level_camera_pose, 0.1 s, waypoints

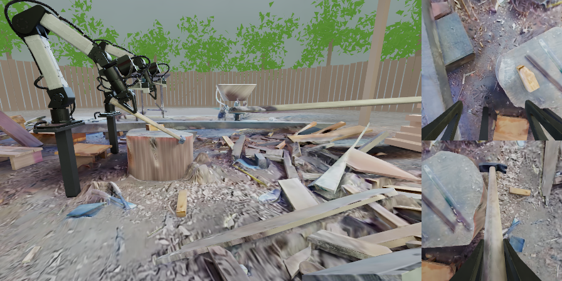R -343 62 888, 43 90 13, 22 3 -98, 29. L -387 9 1388, 34 94 3, 22 -5 -97, 93. Camera 404, 0 22 98, 100 0 0
R414515472543590513522503402029 L403502597534594503522495403093

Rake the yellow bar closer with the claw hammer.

R419509479556582512517503401000 L404502597534594503523495403094
